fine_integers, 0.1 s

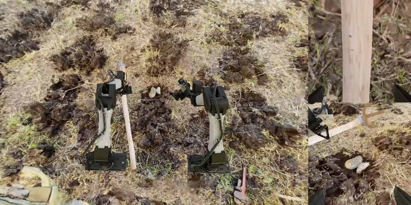R 512 -114 170, 57 73 -37, 79 -61 0, 91. L 548 273 50, 28 2 -96, 18 -98 3, 91. Camera -162 7 1170, 49 2 -87, 2 -100 -1
51244,-11384,16953,-20285,-9911,-13674,9129,54776,27334,4975,30904,2851,4373,9149

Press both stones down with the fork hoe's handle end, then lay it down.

51228,-11386,16951,-20280,-9929,-13670,9154,52369,27268,3783,31134,2710,3229,9180
